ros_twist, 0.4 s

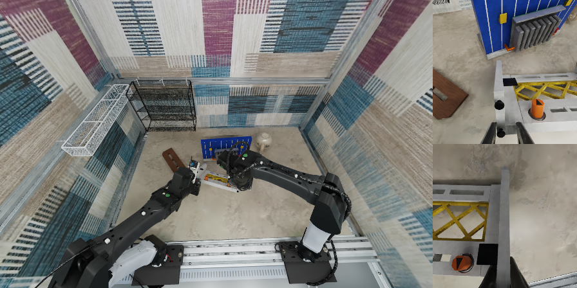R 253 -51 128, 16 -6 -99, -32 -95 1, 10. L 291 153 120, 68 -29 -68, -37 -93 3, 23. Camera -46 56 799, 63 -1 -77, -3 -100 -1

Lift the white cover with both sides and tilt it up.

right_twist: {linear: {x: 0.002, y: -0.002, z: 0.001}, angular: {x: -0.02, y: 0.02, z: 0.01}}
right_gripper: {position: 0.006}
left_twist: {linear: {x: 0.000, y: 0.002, z: -0.002}, angular: {x: -0.14, y: -0.42, z: 0.01}}
left_gripper: {position: 0.024}
